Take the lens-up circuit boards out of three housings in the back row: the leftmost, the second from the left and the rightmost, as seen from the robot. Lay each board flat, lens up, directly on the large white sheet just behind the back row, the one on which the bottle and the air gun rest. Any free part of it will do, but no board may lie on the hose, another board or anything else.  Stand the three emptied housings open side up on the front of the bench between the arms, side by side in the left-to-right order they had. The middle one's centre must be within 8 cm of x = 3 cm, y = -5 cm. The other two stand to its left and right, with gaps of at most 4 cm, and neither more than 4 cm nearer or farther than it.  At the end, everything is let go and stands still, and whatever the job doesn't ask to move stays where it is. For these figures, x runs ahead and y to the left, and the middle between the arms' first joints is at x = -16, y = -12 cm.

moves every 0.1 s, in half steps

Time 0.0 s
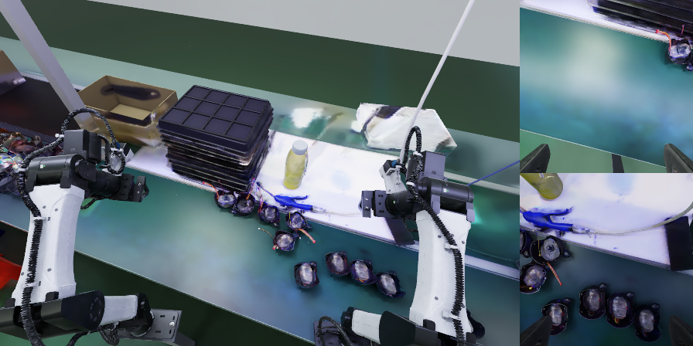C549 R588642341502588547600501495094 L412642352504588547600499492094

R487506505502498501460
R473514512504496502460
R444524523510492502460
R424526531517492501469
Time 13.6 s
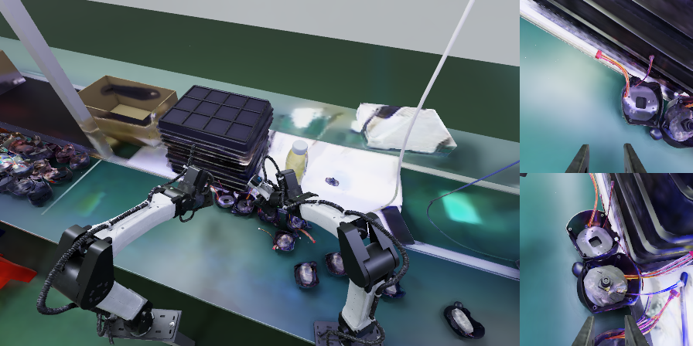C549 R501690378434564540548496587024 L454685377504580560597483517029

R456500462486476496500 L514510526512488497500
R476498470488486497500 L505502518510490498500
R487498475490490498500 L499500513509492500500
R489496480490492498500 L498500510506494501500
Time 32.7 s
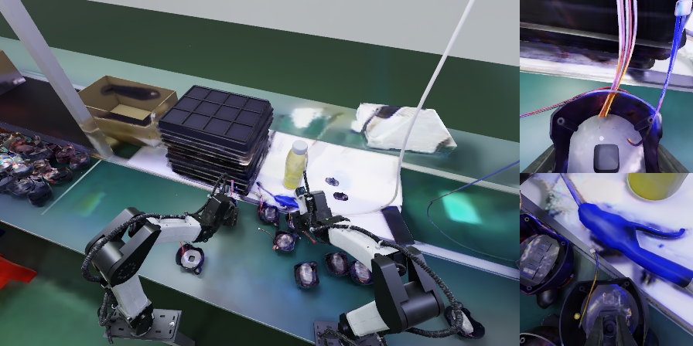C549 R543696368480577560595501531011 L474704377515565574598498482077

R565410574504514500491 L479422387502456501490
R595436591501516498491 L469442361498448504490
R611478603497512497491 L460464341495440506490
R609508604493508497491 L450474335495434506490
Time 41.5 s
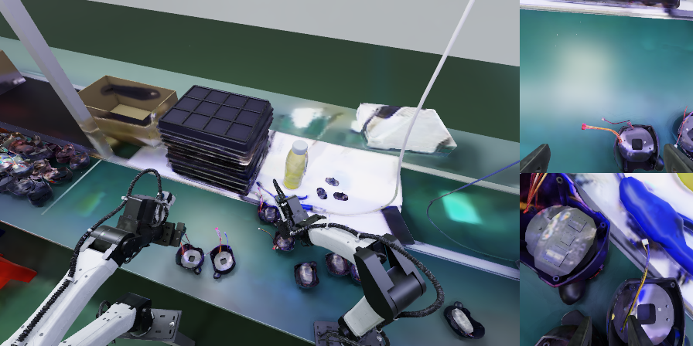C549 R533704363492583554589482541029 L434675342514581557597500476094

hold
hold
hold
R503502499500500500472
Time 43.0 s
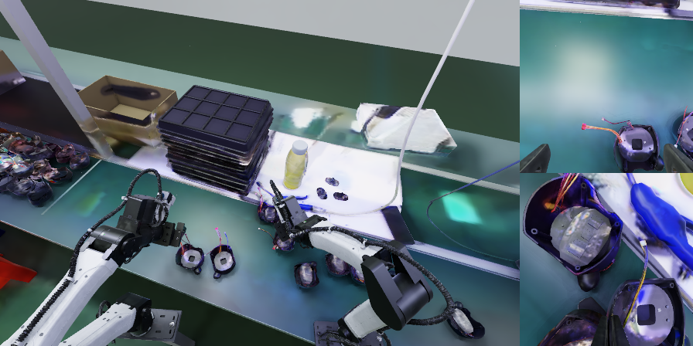C549 R530698358490583554588482545004 L434675342514581557597500476094

R467392423500484500497
R452402402498482499497
R434432380495480496497
R427454375494482493497
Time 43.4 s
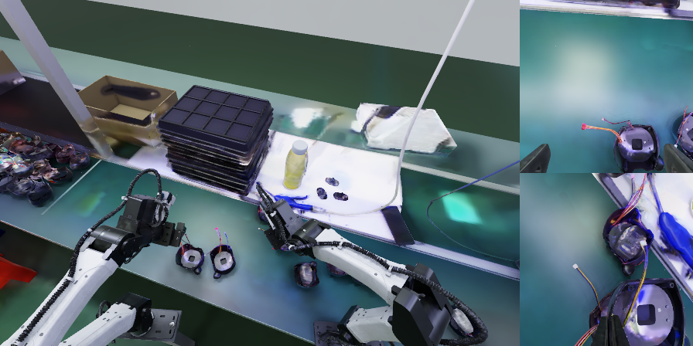C549 R517685344480582553581483557004 L434675342514581557597500476094

R419476382494484493497
R415488391498486495497
R417514416500490496497
R417544436501492494497
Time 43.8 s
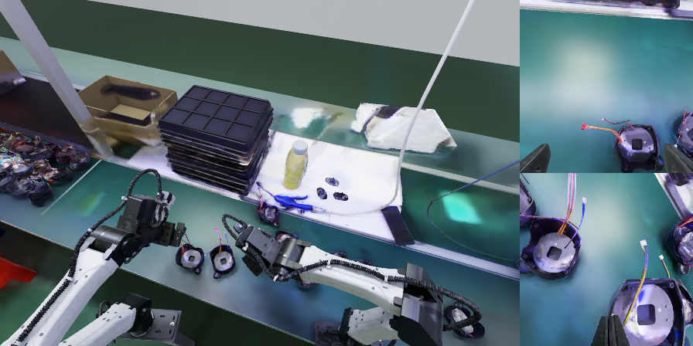C549 R499685325473584548571484568004 L434675342514581557597500476094

R446572469501498494497
R459578493504500500497
R480570511506504505497
R495570511507504503497
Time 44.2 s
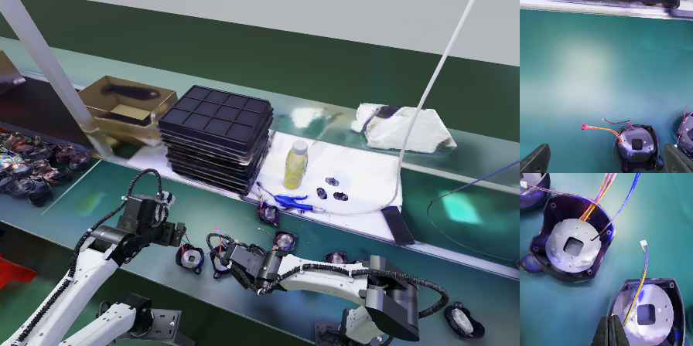C549 R493698321475585546569483570004 L434675342514581557597500476094

R498552510507504503497
R496534509507502503497
R496516509507502503497
R499508506505502502497
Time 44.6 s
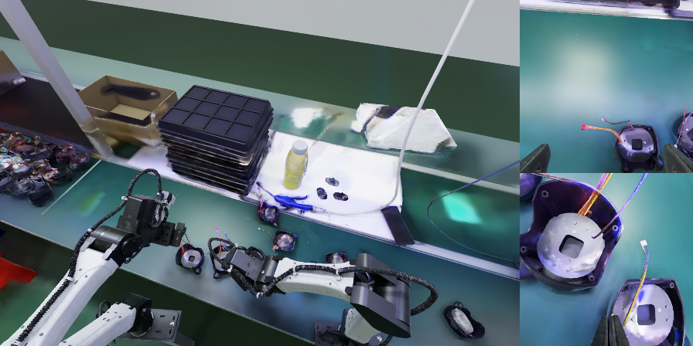C549 R492703322473584547570483570004 L434675342514581557597500476094

R505506504
R509508504
R512508503
R513510501
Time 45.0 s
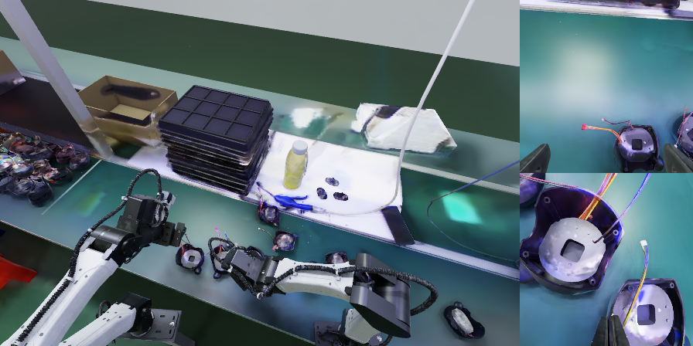C549 R492704322472584547570484570004 L434675342514581557597500476094

R511508500
R505504502
R505502502
R504502502
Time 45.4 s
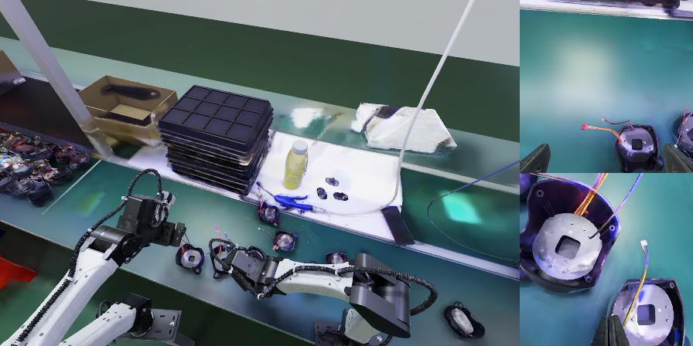C549 R493704323474583548570482569004 L434675342514581557597500476094

hold
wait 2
R503500499500500500525
R501498498500500500525
R502486496500500500519
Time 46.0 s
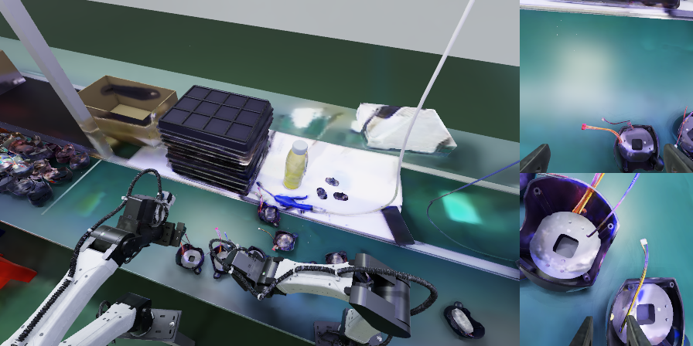C549 R493704323474583549570482569027 L434675342514581557597500476094

R502474496
R508448493
R514422489
R526388492
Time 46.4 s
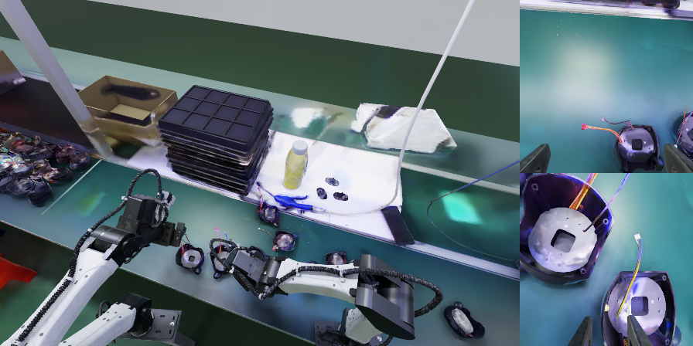C549 R495701322475584549570481569028 L434675342514581557597500476094

R535368496
R547376497
R557394495
R554422496495498491500
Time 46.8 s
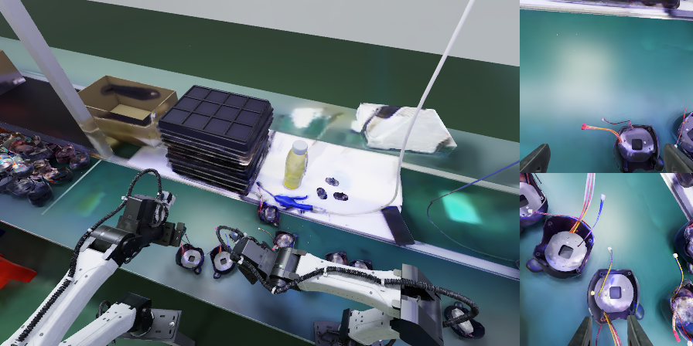C549 R499683323472581551572483567028 L434675342514581557597500476094

R547440493495496491500
R531458490494494493500
R522470490495494496500
R513472491496494498500
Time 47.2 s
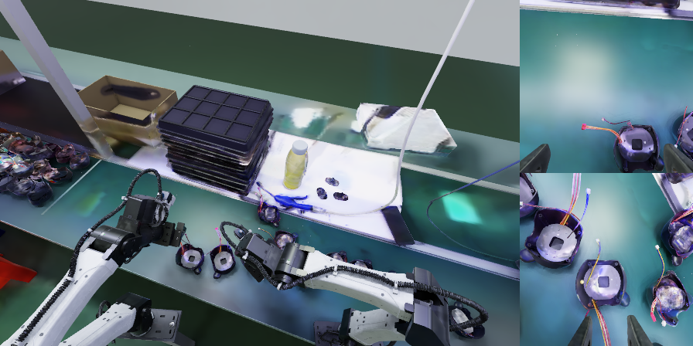C549 R503681323476583550571480567028 L434675342514581557597500476094

R508472493497496501500
R505470494497496503500
R502470495498496504500
R502472495498496505500
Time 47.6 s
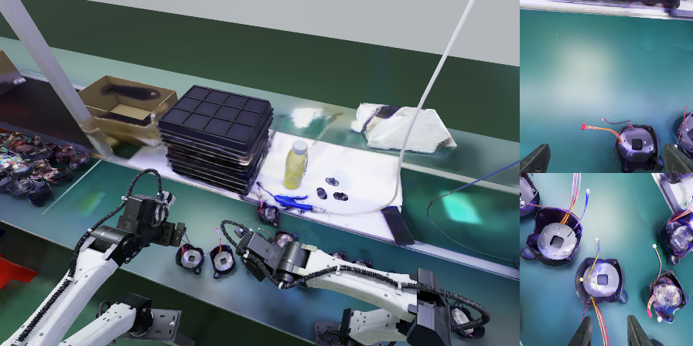C549 R503678322475583550571480568028 L434675342514581557597500476094

R502484495
R502496496
hold
R498502499
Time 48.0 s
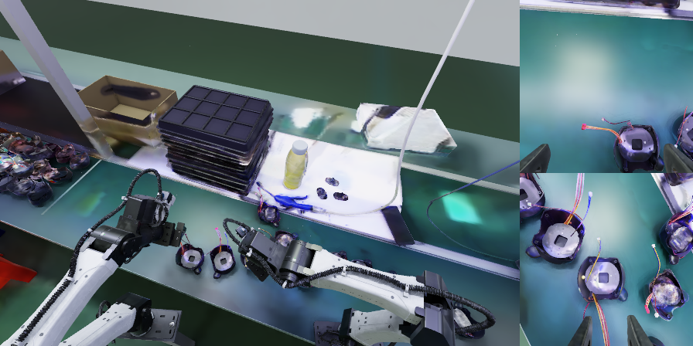C549 R504677322474583548570482569028 L434675342514581557597500476094

hold
hold
hold
hold
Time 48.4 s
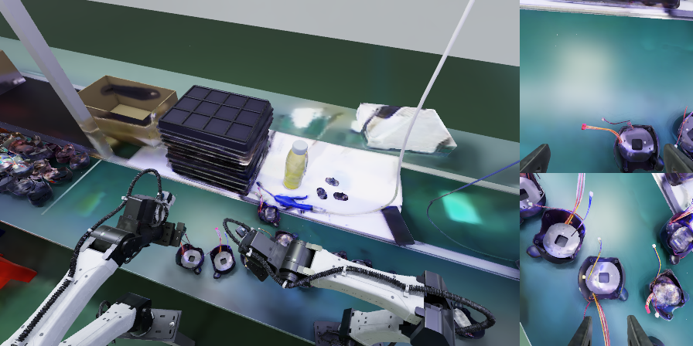C549 R504677322473583548570482569028 L434675342514581557597500476094

hold
hold
hold
hold
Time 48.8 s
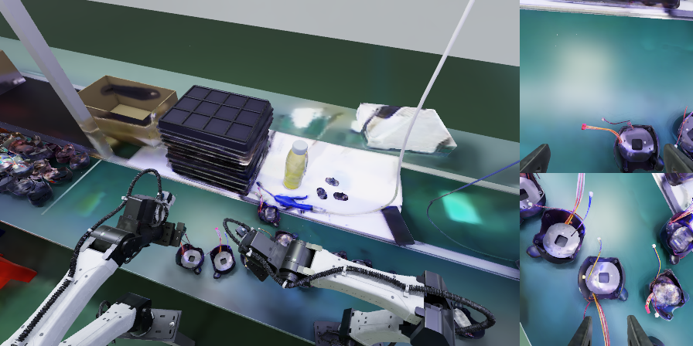C549 R504677322473583548570482569028 L434675342514581557597500476094

hold
hold
hold
hold
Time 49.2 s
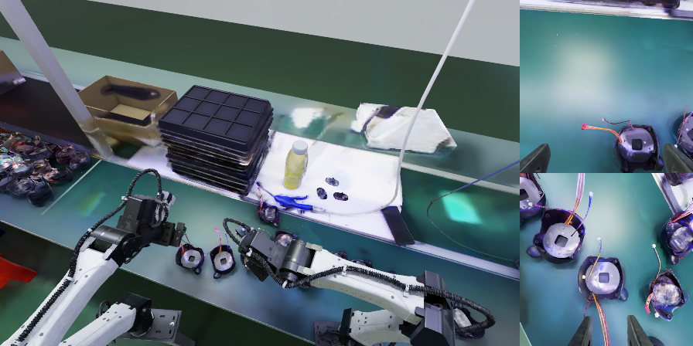C549 R504677322473583548570482569028 L434675342514581557597500476094

hold
hold
hold
hold
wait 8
done
